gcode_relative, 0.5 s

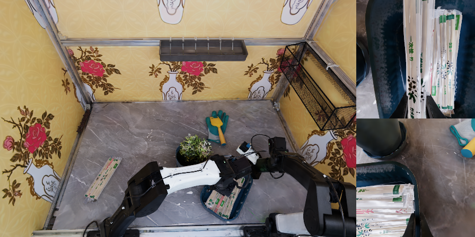R 264 -232 66, 31 61 -73, 78 -60 -17, 6. L 174 -121 74, 18 -14 -97, -59 -81 0, 23. Camera -137 62 882, 65 -2 -76, -3 -100 0

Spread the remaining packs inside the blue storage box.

T1 G91 G1 X0.0 Y0.0 Z0.0 A0.0 B0.0 C0.0 S0.0
T2 G91 G1 X0.4 Y3.1 Z9.7 A1.2 B0.7 C0.5 S7.8
